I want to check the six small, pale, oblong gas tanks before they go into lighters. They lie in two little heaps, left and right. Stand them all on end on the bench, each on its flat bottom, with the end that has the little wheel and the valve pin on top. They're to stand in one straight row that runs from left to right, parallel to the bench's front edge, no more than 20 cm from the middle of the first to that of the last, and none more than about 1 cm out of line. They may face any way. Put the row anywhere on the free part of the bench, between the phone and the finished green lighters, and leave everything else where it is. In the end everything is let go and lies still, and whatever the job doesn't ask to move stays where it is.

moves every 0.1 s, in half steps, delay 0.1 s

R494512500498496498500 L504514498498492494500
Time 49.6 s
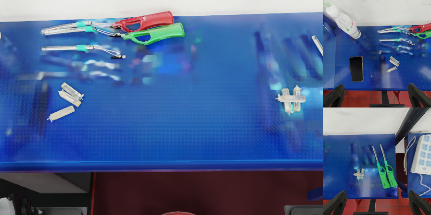C568 R594600327500586551600501499093 L415601326497586550600502502093

R486526499494490496500 L508528496497486488500
R472552496489474487495 L518556493494464474495
R458568498485460481495 L527568492492446461495
R452580497481444475490 L530574494491430453490
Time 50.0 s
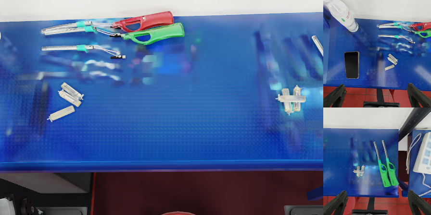C568 R591607327498589545600499506090 L416609324499590545599495511090

R452582497480434469492 L530572498489416447492
R456580499480428467488 L530570500487410447489
R458580502478424467491 L532568500485406447492
R460582504476422469487 L532564500483402449488
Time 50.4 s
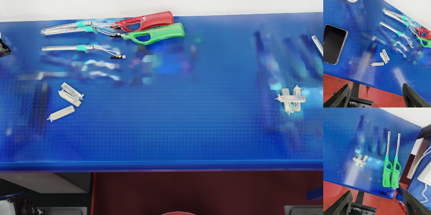C568 R582621325496595531591490540076 L421623322504594535585478548076

R462582502474422468491 L532564498481400451492
R462580500474420468487 L530566498477398455488
R462580496474420470491 L530570498472398456491
R464582496474418470487 L530574498468398460488
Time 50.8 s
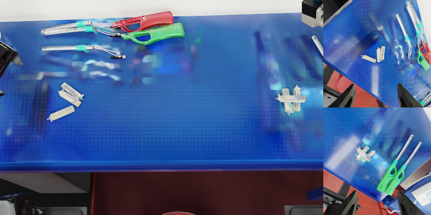C568 R575635325501599516566487574060 L425635320510596527547472583060

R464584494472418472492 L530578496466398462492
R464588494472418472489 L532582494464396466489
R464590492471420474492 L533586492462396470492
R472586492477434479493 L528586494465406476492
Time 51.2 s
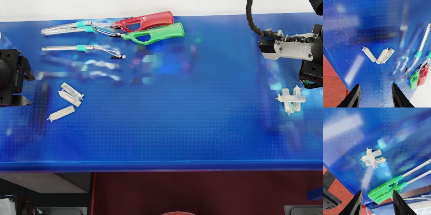C568 R567649325509599504530493595045 L429648319516597516499484599046

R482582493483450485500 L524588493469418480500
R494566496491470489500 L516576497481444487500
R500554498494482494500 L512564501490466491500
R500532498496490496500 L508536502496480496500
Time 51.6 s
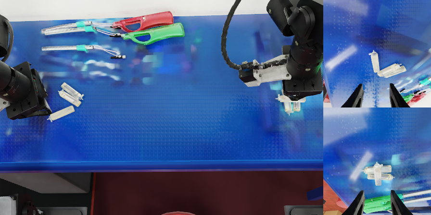C568 R564662325515599499506500600040 L432662318519598509463499593040

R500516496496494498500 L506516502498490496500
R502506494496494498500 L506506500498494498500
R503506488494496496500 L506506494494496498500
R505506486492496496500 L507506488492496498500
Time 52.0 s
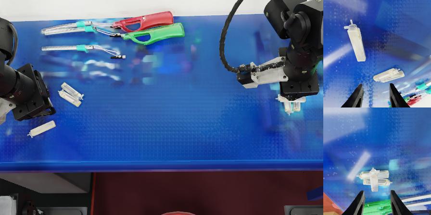C568 R564664326515599501504498600040 L432664320519597512459497591040

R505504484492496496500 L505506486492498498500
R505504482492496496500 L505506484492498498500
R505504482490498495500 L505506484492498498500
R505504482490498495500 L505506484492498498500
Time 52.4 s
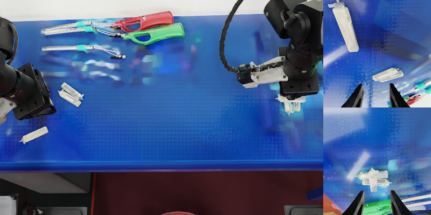C568 R564665326515599502504498600040 L432664320519597512458497591040

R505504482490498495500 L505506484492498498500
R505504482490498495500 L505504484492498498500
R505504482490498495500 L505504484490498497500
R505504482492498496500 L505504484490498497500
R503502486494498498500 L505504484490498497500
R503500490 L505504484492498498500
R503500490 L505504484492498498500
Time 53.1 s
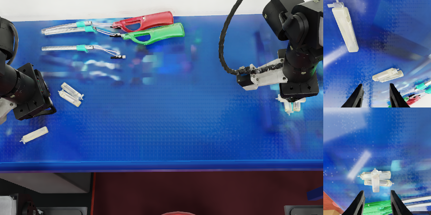C568 R564665325516599500503500600040 L432664320519597512458497591040

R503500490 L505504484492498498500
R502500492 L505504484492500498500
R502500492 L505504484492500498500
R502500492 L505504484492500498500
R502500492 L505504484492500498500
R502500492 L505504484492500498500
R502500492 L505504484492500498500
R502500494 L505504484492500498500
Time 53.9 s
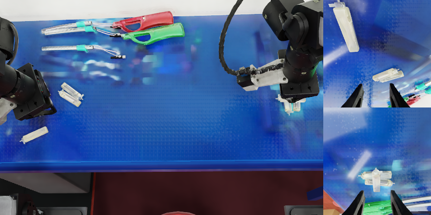C568 R564665325516599499503501600040 L432665320519597512458497591040

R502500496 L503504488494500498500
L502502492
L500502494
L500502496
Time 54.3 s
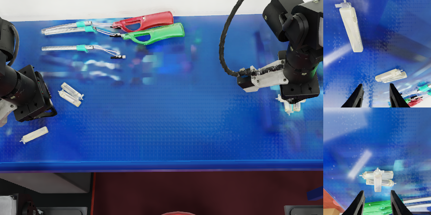C568 R564665324517599498503501600040 L433665319520597510458500591040

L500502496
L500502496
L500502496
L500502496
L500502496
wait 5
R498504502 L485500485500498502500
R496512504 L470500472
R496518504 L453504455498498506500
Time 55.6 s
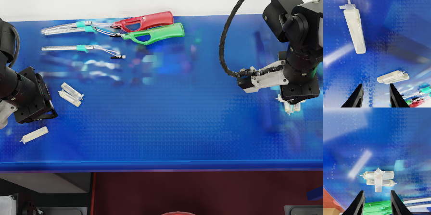C568 R564665324517599498503502600040 L432666317520598508457502590040

R496524506 L439500448502498508500
R493528510 L439502448501502510500
R493528512 L447514453502504508500
R493528512 L454522463502508508500
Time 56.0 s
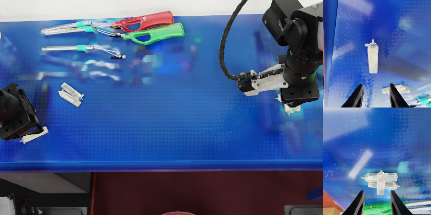C568 R565667323517598497503502600040 L424667309519598507452503588040

R493526512 L464526472502508508500
R493526512 L472524492506510508500
R493524512 L480524507509508511500
R493522510 L483522515510508509500
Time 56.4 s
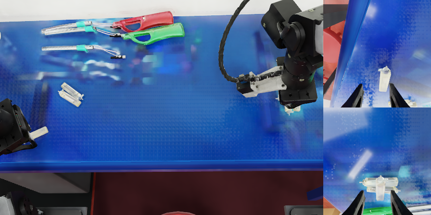C568 R565670323517599498503502600040 L421672302520598504453506588040

R493518510 L483518515510506509500
R493518510 L483514515508504508500
R493520510 L483514513508504508500
R496522508 L485516511506502508500
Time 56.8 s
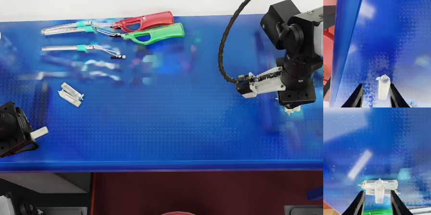C568 R564671324517599498503501600040 L421675303519598505454504589040

R496518508 L485512511506502506500
R496516508 L485512509506502506500
R494510508 L486508507504502506500
R496508508 L488502507504502506500
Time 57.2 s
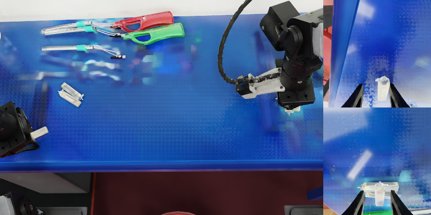C568 R564672324517599498503502600040 L421675303519598505454504589039

R496508508 L488502507504502506500
R496508508 L486502507504502508500
R496508508 L485502511506502508500
R496508508 L485502511506502508500
R496508508 L485502511506502508500
R496504508 L485502511506502508500
R496502508 L485502511506502508500
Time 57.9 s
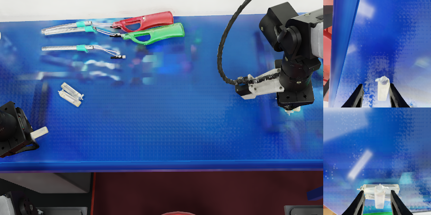C568 R564673324517598497503502600040 L421675303519598505454504589039

R496502508 L485502511506502508500
R496502508 L485502511506502508500
R496502508 L485502509506502508500
R496502506 L485502511506502508500
R496502506 L485502511506502508500
R496500506 L485502511506502508500
R496500506 L485502511506502508500
R496502506 L485502509506502508500
R496502506 L485502509506502508500
R496502506 L488502507504502506500
R496502506 L488502505504502506500
R496500506 L490502505502502506500
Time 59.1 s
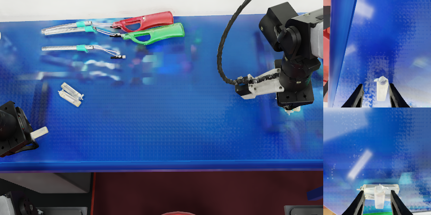C568 R564673324517598498502502600040 L420675303518598506454503589039

R496500506 L490502503502502506500
R498500506 L490502503
R498500504 L490502503
R498500504 L490502503
R498500504 L490502503
L490502503
L490502503
L492502504
L494502502
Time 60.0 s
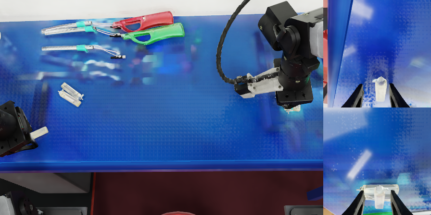C568 R564673325517598498502501600040 L420676303518598506455502589039

L494502502
L494502502
L494502502
L494502502
L494502502
L494502502
L494502502
L494502502
L494502502
R500500498498500500460 L494502502500500502460
R500500498498500500460 L494502500500498502460
R502502494498500498484 L500500494498498498483
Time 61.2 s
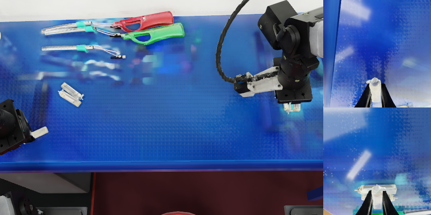C568 R564673325517599499503500600015 L419676305515598508455499589015

R502500494498500498488 L502500492498500498487
R502500494498500498488 L502500494498500498487
R502500494498500498488 L502500492498500498487
R502486494 L502478492
R502472494 L502456492
R494450494500502502490 L528434504508516496490
R486430493504504506490 L557416517522534495490
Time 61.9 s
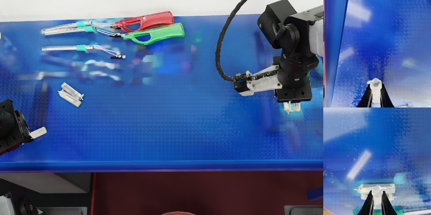C568 R563672326517599499503500600013 L418674304514599508456499590013

R464428494512514527490 L585424523537560492490
R444428493524522543490 L603436524545576491490
R432438496529528560490 L605452524549586489490
R424454498528530568490 L605462524553592491490
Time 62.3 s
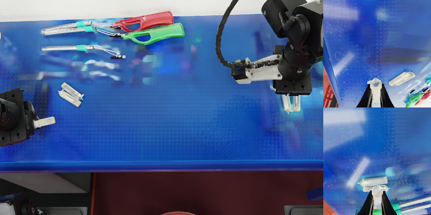C568 R558663327504600507510493599013 L428664309516596522483481597013

R418466503526526574490 L601466528558594493490
R413468511527524580490 L600462536564596494490
R411466519527520582490 L598460540568596496490
R408460525529516586490 L598458542572596496490
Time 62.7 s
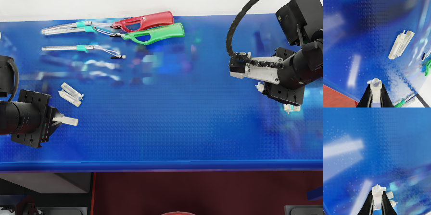C568 R547660324474595518526489596013 L441662311528589535527458587013

R410454531527510584490 L598458542576596498490
R414452533525506582490 L600454542580596499490
R418446533526500576490 L600450542584596499490
R422444532526496572490 L602446542588596497490
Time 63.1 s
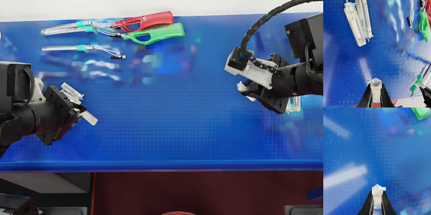C568 R536660325444579527536494593013 L453661315544579543560438551013

R428444528524492568490 L602446542592594497490
R432450526520490563490 L604444540594594497490
R437456522519486557490 L604440540598592496490
R439454518519484555490 L606434538603592494490
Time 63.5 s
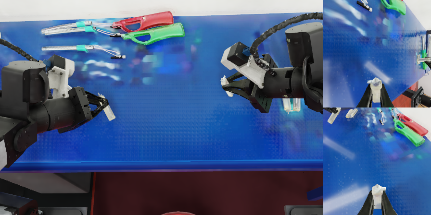C568 R527658328424558529536500593013 L465661320561565545573432500013

R441452517521482551490 L608434536607590492490
R441452515521482549490 L608432532611590490490
R439456511521478545490 L610430530615588489490
R442458507522476543490 L612426531617586485490
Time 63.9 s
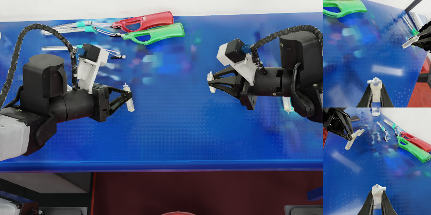C568 R519658330412540525530506595013 L478662324577550539564443448013

R448464505520478539490 L616420535619584481490
R452466507522482533490 L616418535622580477490
R463472508523488525490 L595438524599564478490
R477478509523492519490 L576458510577548480490
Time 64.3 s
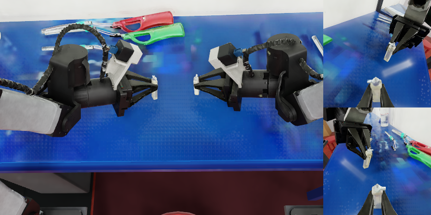C568 R511661330405527517520509598013 L492661330590533528537474411013

R489484509519496515490 L548474501553534483490
R494490508517498511490 L532480498537524484490
R496482508516498509490 L522472495527520486490
R496476506516500509490 L520464495523518487490
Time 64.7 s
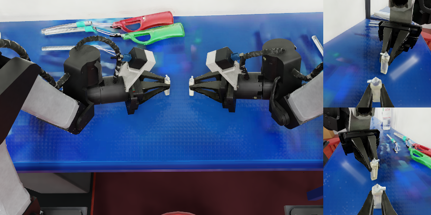C568 R510664330404523516518507598013 L498664331594526523526491404013

R496472506514500507490 L518460493519516489490
R498476504512500507490 L518464493515516489490
R498480504510500505490 L516466493513516491490
R498480504510500505490 L516468493513516491490
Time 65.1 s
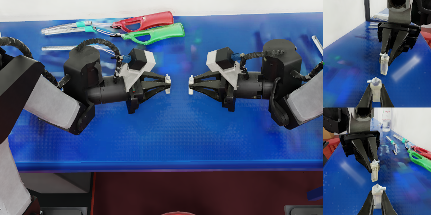C568 R509663331404521516518505598013 L498663332594524524526494404013

R498482502510500505490 L517468491511516491490
R498482502510500505490 L517468491511516491490
R498482504510500505490 L516468493511514491490
R498482502508500504490 L516470493511514491490
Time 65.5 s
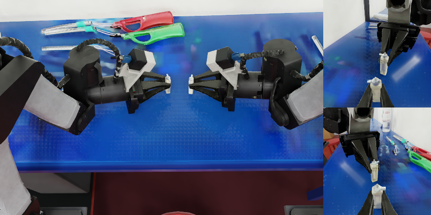C568 R509663331404521516518505598013 L498663332594524523525495403013

R498482502508500504490 L516470493511514491490
R498484502508500504490 L516470493511514491490
R498484502508500504490 L517470491509514490490
R498482502510500505490 L517472491509514490490
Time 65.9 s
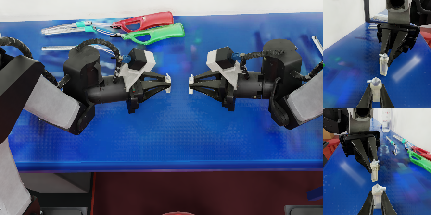C568 R509663331404521516518505598013 L498663332594523523525495403013

R498484502510498505490 L517472491508514492490
R498484502510498505490 L517472491508514492490
R498484502508500504490 L517474491508514492490
R498482504510500505490 L515474491508514492490
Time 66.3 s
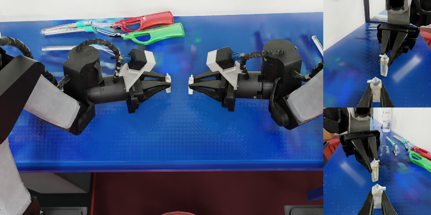C568 R509663331403521516518505598013 L498663332594523524525496403013

R498482504510500505490 L515474491508514492490
R498482504510500503490 L515474491508514492490
R498482504510500503490 L515474491508514492490
R498482504510500503490 L515474491508514492490
R498482504508500502490 L514476493508514492490
R498482504508500504490 L510480495506510494490
